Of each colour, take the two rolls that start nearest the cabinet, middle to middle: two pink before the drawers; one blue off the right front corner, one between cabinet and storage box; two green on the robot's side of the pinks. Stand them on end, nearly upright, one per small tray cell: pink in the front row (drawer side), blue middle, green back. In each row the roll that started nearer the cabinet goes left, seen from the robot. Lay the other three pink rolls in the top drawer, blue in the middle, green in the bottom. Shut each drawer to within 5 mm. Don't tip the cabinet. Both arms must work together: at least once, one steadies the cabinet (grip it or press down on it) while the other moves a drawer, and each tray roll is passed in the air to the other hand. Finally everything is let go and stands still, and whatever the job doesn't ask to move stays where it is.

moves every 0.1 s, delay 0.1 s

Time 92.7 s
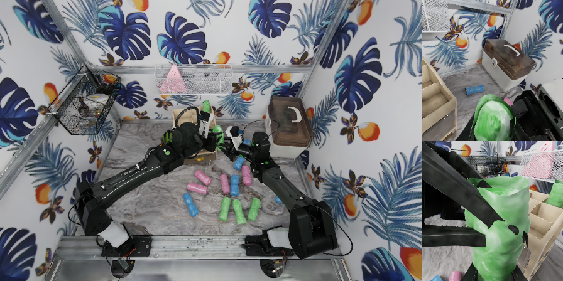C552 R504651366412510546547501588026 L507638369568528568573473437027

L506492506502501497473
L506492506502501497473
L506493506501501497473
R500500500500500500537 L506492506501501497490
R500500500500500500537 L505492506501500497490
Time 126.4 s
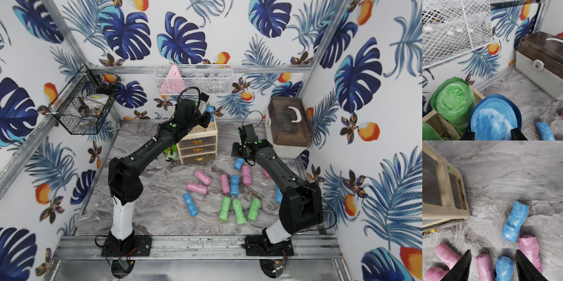C552 R531686376488587548597521487053 L498647409557533575579501439026

R506531499475518495500 L497502494
R506529497476516495500 L497502494
R505524495480513496500 L497502494
R506521492482512496500 L497502493
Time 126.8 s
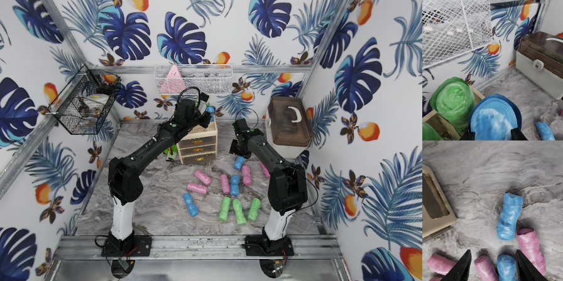C552 R532693378496595530594513469053 L498647409557533575579501439026

R505518492484510496500 L497502494
R504517494486509497500 L498502495
R504518494487508497500 L498502496
R504517494487507497500 L498502496
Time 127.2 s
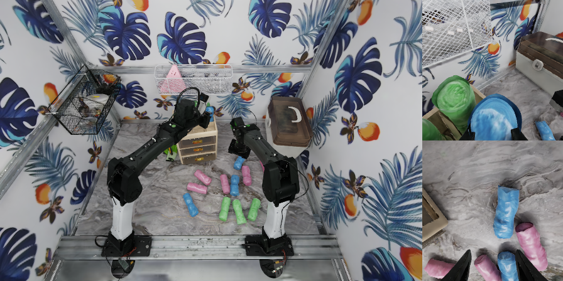C552 R533697378500598518592507460053 L498647409557533575579501439026

R504516495488507497500 L498502496
R504516495488508497500 L498502496
R504514494489507497500 L498502496
R503512493491505497500 L498502496
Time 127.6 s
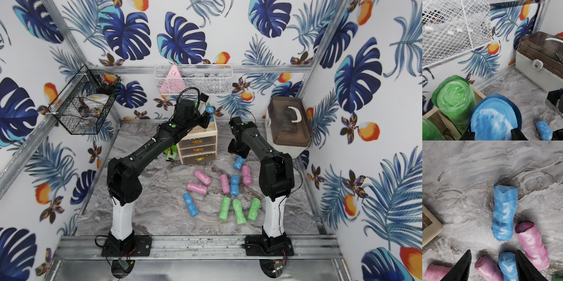C552 R533699379502599513589504455053 L497647409557533575579501439026

R503510493493503498500 L499502497
R503508493494502498500 L499502498
R502508495495502498500 L500502499
R502508495495502498500 L499502499
